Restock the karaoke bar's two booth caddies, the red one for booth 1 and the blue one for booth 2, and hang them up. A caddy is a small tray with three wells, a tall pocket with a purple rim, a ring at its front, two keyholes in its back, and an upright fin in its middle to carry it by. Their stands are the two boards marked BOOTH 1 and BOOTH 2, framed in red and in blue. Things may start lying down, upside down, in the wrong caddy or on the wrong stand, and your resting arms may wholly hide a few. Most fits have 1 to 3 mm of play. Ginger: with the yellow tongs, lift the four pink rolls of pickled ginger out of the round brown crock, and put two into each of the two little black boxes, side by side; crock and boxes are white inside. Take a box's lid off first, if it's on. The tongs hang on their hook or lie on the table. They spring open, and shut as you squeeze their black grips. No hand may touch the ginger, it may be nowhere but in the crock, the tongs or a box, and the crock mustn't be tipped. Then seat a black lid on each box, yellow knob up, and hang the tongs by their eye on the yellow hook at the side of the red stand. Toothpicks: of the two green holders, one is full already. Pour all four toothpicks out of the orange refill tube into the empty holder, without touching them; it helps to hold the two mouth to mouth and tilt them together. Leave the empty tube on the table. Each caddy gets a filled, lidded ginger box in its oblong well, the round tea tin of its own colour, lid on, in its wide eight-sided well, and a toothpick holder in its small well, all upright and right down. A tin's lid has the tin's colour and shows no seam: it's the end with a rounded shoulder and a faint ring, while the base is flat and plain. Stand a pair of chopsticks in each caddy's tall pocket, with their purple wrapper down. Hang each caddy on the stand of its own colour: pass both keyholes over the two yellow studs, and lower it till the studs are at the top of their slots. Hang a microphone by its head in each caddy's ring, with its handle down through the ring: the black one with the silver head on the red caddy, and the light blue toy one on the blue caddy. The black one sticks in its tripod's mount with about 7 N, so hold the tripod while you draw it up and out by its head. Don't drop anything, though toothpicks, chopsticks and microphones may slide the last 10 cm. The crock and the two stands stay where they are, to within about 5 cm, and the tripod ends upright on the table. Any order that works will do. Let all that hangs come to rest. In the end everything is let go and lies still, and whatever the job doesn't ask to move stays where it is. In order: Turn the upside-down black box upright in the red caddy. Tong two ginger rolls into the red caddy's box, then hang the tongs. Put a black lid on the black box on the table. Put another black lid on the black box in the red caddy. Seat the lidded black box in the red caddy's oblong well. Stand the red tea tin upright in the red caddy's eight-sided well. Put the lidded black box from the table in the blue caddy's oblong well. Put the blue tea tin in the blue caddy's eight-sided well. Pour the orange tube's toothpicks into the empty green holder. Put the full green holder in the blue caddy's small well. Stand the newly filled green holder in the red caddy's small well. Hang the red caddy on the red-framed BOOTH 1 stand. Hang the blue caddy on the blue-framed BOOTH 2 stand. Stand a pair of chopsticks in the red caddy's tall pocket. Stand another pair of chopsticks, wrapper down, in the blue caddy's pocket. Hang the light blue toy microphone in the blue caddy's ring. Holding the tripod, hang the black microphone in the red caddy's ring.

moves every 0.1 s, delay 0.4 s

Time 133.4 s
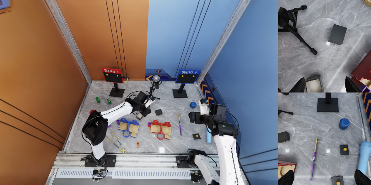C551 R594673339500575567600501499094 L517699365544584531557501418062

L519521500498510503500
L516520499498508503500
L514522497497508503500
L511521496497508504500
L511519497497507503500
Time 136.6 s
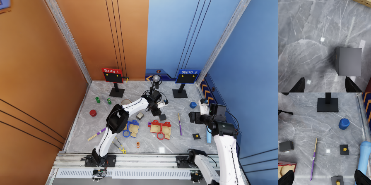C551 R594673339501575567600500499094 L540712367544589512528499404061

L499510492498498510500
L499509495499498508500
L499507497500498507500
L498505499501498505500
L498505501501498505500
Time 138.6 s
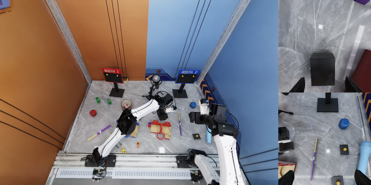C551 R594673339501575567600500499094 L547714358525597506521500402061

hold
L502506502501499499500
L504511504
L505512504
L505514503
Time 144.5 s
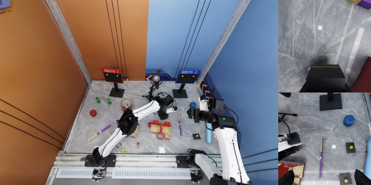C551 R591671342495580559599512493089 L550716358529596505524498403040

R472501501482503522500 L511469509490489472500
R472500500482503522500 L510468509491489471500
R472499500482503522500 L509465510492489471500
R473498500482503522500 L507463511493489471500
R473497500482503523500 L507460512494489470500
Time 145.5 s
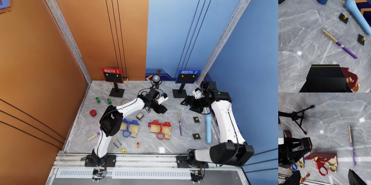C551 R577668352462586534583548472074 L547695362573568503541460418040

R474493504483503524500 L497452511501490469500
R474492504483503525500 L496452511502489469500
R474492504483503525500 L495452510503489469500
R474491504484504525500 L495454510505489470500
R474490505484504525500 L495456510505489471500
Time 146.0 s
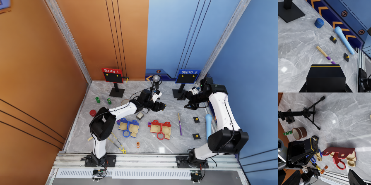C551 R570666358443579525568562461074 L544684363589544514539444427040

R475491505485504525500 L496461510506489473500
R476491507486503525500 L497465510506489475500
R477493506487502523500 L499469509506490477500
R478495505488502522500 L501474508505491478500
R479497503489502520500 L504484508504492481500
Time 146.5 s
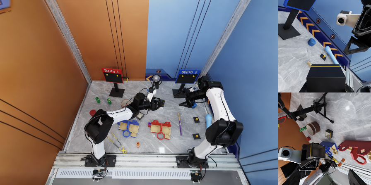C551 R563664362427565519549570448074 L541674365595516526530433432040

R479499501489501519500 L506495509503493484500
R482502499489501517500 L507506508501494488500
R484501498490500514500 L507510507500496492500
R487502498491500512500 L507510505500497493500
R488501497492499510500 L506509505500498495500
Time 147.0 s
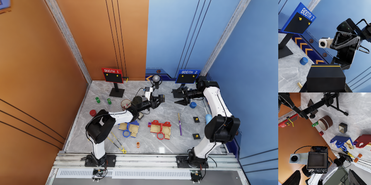C551 R558662367415550518531574440074 L541663367593491537521431430040

R488505494492499510500 L504508504500498496500
R488507492491499510500 L503507504500499497500
R489507491491499509500 L502506504
R491501491493498507500 L503507504
R492497492495498506500 L503508504
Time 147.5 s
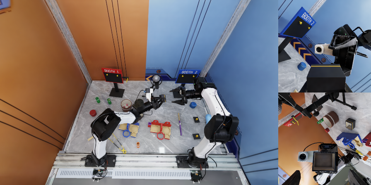C551 R555662368411542518522574437074 L543664368590485540519430431040

R493497492495498506500 L503507503
R493497492495498505500 L502502502
R493498492495498505500 L501496501
R495499492496498504500 L500494500
R497500494496499503500 L500498500
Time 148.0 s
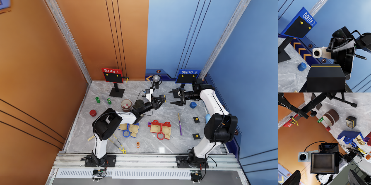C551 R553664368410539517519572434074 L544666368590484541519429432040

R499501496497500502500
R499502497
R500501499 L500502500
hold
hold
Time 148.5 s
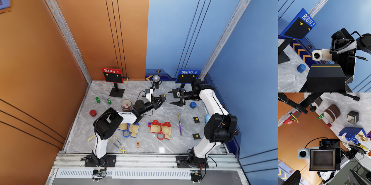C551 R552663366408536514517571432074 L544665369589482541517430431040

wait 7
R492499505502499498500
R486499508503498496500
R485500509503498496500
R487503509502500496500
R490507509501501496500
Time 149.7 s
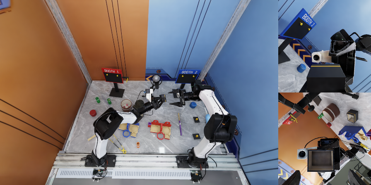C551 R551664366407535514517570431074 L544665369589482541517430431040

R492509508500502496500
R493510505500501497500
R494512503499501497500
R495512502499501497500
R494512501499501497500
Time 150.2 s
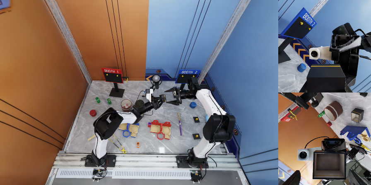C551 R545662368407536512520572434074 L544666369589482541518429432040

R494512500499501497500
R496511500499501497500
R499509501499501497500
R501509502500501497500
R502508502500502497500
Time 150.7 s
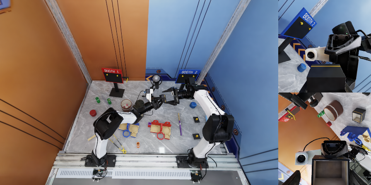C551 R542664368407536511520572433074 L544666369589483541518429432040

R502508502500502497500
R502509502499501497500
R501507502
R501505501500501498494
R500505501500500499494
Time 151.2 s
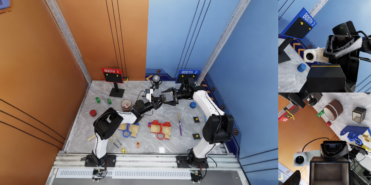C551 R541664368407536511520572433074 L544666369589483541518429432040

R500504500499500499488
R500502500500500500488
R500501500500500500488
R499501500500500500488
R499500500500500500488
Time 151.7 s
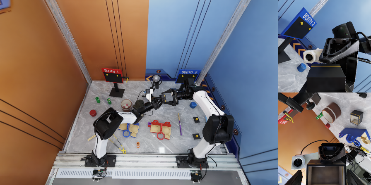C551 R541666368408539512521571433066 L544666369589483541518429432040

R500499500500500501488
R500499500500500501494
R499499500500500501494
R499499500500500501494
R500499500500500500504
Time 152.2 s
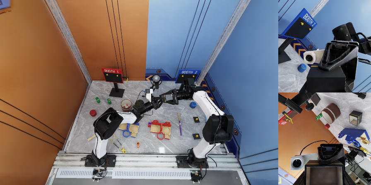C551 R541666368409539512522571433051 L544666369589482542518429432040

hold
hold
L500499499501500500516
L500499499501500500516
L500499499500500500511
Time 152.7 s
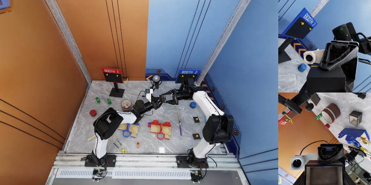C551 R541667368409539512521571433051 L544666369589483542518429432040

hold
hold
hold
hold
hold
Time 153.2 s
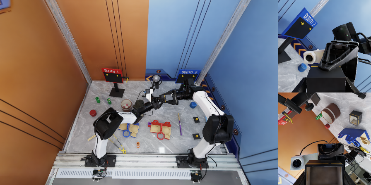C551 R541667368409539512521571433051 L544666369589483542518429432056

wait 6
R507501500500499500500 L490499495501500499500
R514501501500498499500 L480499490502500499500
R518503504504497495500 L474503490502499500500
R521509508507496492500 L473505493502498502500
R519517510512495488500 L474505497503496506500
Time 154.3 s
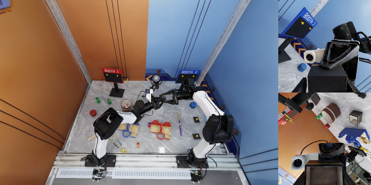C551 R541666368409539512522571433051 L544667369589483542518429432056

R517523511515494485500 L475504496504495510500
R513531511517493483500 L474503494505494515500
R510535511518493483500 L471507494503492519500
R507539510517493483500 L464509494502491523500
R505544509517493483500 L459510494500489525500
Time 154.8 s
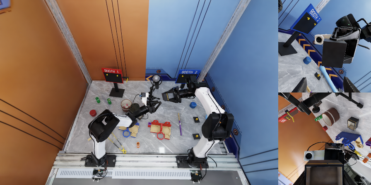C551 R546665370411544512530576443051 L535671364589489543524430433056

R503538506513494486500 L466512498499491521500
R501534505513494487500 L466511498498491521500
R501531506515494487500 L464514498497491523500
R500530504513494488500 L463513497497491521500
R499529503514494487500 L461505495498490521500
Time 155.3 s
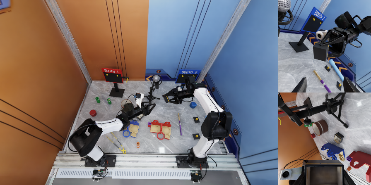C551 R549675372420558515549578462051 L523667358587502550541441430056

R499526503515493487500 L460504494498490521500
R500525502515494488500 L463504495497491520500
R500524502515493488500 L461495496499490520500
R500525502515493487500 L460491496499490520500
R499522503514494488500 L462492496499491519500
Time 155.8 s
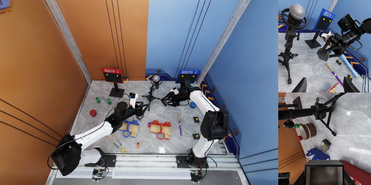C551 R548686373427567516563574476051 L510664355580518557558453434056

R499522502515493487500 L460491496499490519500
R500522503515493487500 L459492494498490520500
R501519503514494488500 L463493495498490518500
R501519503515493487500 L462488494499490517500
R500520503516492485500 L461486494499490517500
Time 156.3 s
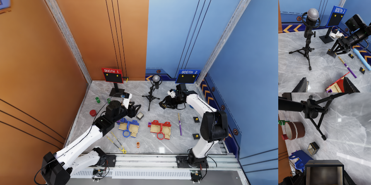C551 R546695372435574519574567492051 L496658351569531565573468439056

R501515503514493488500 L469490496498491513500
R501514504515493487500 L471489496499492512500
R503515504516492485500 L472492496498492512500
R502516503517491483500 L472490497498492512500
R501515502517490483500 L473488497499492511500
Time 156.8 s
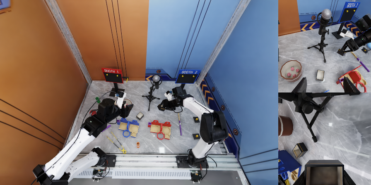C551 R544703371444580523583555509051 L483651348555541572583484446056

R502513504517490483500 L477490498499493509500
R504512505516491484500 L479493499499494508500
R504510506516492485500 L482492500499494506500
R504510505515492486500 L485490501500495505500
R504509505514493487500 L490491501500496503500
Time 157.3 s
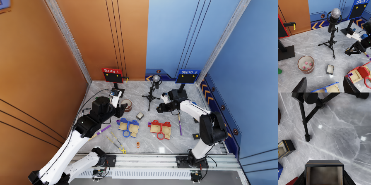C551 R543708370455585529588537528051 L475646346545547576587494451056

R504509506513494488500 L492495503500496502500
R504509506512495489500 L494498503500497501500
R504509505511495490500 L495498504500497501500
R504508504509497492500 L495497504500497501500
R504508503507498494500 L496497504
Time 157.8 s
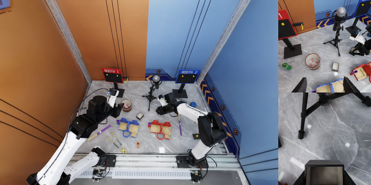C551 R543713370465587536588518543051 L471643345540549577589499454056

R504509501505499495500 L496496503
R503510500504499495500 L498496502
R503510499503499496500 L499498501
R503508500503500497500
R504507500502500498500
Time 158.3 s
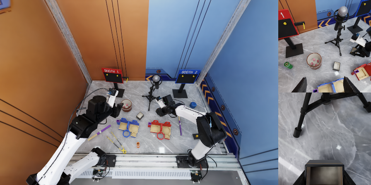C551 R543715370471586541586505550051 L470643345538550578590500456056

R504507500
R503506500
R504506500
R503505500
R502503501
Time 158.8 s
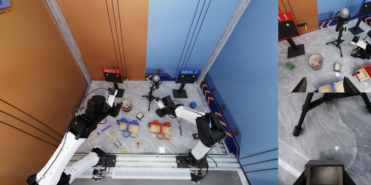C551 R542716370472586542585503552051 L469642345537549579590500457056

R501501501
hold
R501502500
hold
hold
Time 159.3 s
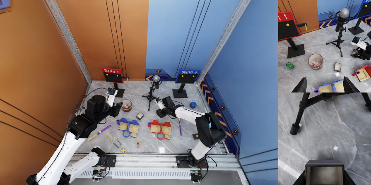C551 R543717370473586543585501552051 L469642345537549579590500457056

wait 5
R500504501501501500500
R500506502502501501500
R500509501
R501509501
R500505502
R500504502
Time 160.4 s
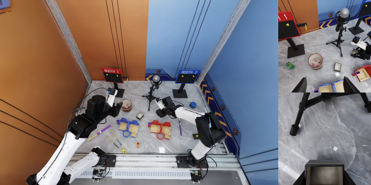C551 R543717370473586544585501552051 L469642345537549579590500457056

R500505500
R501506499
R501504499
hold
hold
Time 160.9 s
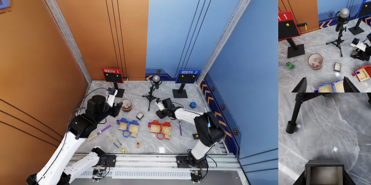C551 R543720369472585545585501552051 L469642345537549579590500457056

hold
R500502500499500500514
R500502500499500500514
R500502500499500500509
hold
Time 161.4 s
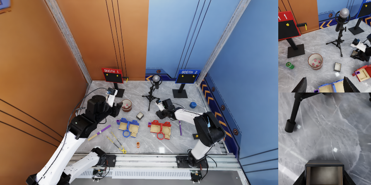C551 R543721369472585545585500552051 L469642345537549579590500457056

hold
hold
hold
hold
hold
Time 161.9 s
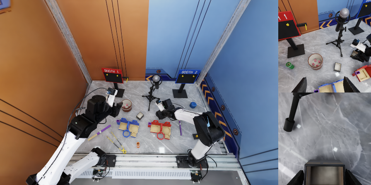C551 R543722369472585545585500552064 L469642345537549579590500457056

hold
R505491493499501499500 L499510494498505506500
R509484485497500499500 L499521488496509513500
R511478479496498498500 L499529484494513518500
R512473476496496498500 L498534482493515520500
R516472481496494498500 L498537481492515521500
R519473485495492498500 L498539480492516521500
R525473492495491498500 L498541480492516522500
R527472496496490499500 L497541480492517522500
R532474497496489499494 L497538481493516520500
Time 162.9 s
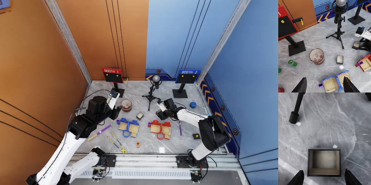C551 R547717364474587542585500553064 L468647342537557574585511449056

R534477496496488499494 L497536482493515519500
R527480494496488499488 L498530484494513516500
R527483493496489499488 L497528485495512515500
R528485494496489500488 L496527485495511514500
R534487495496490500488 L495529485495511514500
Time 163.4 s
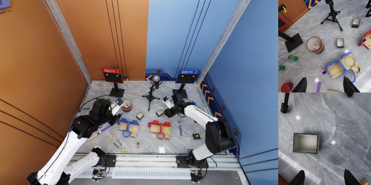C551 R560709365476590536582500557060 L468658337534569563571525434056

R537490494496491500488 L495529485495511515500
R536494492496490500491 L494528486495511515500
R534496490496490500495 L494528486495511515500
R534497488496490500500 L494528486495511515500
R533498486496490500500 L494528485495512515500
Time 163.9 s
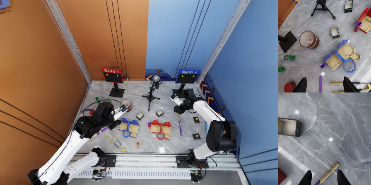C551 R576702367477592532579498561038 L468665332532577556557531424056

R534499485496490500500 L494528484495512515500
R533502484496491500500 L493528484495512515500
R532504483497492500500 L493529483495512516500
R528505482497493500500 L492527485496511515500
R527506482497494500500 L492529483495512516500
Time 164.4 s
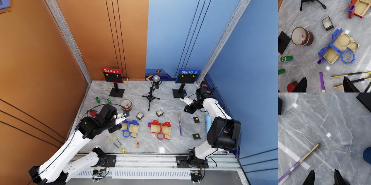C551 R595702365479594528576497565031 L468672328528582549542536416056

R527508481497494500500 L491532482495514518500
R525510482497494500500 L492534479495516519500
R521512483496495500500 L491536479494516520500
R514513485496495500500 L490535479495516520500
R509514486496495500500 L489534480495516520500
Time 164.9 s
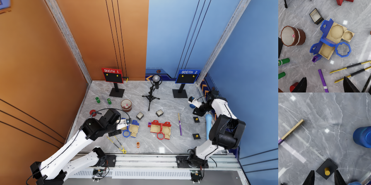C551 R611704361482595525574496567031 L468679324523587543524538411056

R505514488496496500500 L489534480495517520500
R502516489496497500500 L489533480495517520500
R497516490495497501500 L489533480495517520500
R494516490495497502500 L488532481495517519500
R493511491496497502500 L488531482495517519500
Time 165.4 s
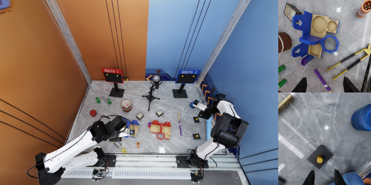C551 R620708357484596522572496570031 L468689317514592536497536407056

R493508492497498502500 L488530484496518519500
R494505493497498502500 L488528485496519519500
R493504493497498502500 L488528487496518518500
R493504492497498502500 L487526489496517518500
R493504492497498502500 L487523490496516517500
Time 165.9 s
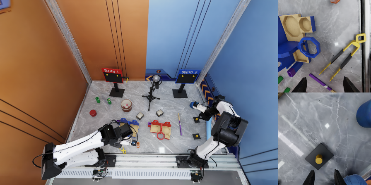C551 R622712356485597520570497571031 L468701310502596528469527409056

R494504493497499502500 L487516493497511513500
R495502494498499502500 L487514495498510512500
R496501496 L486514495498510512500
R497500497 L485513495498509512500
R498499499 L484513495497509512500
